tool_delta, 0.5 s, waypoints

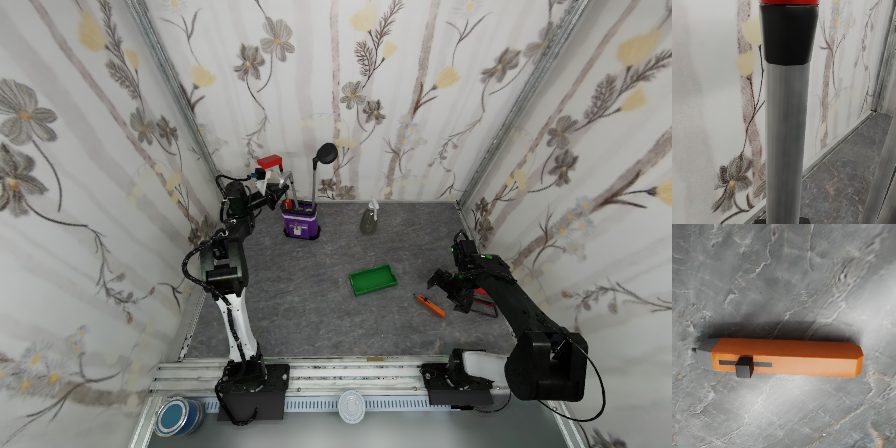R 363 789 330, -10 99 8, 74 13 -66, 96. L -184 633 691, 79 0 61, 61 -3 -79, 12. Camera 897, 1 78 63, 100 -1 0

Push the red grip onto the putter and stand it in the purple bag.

R500500500500500500501 L461498499499502504488
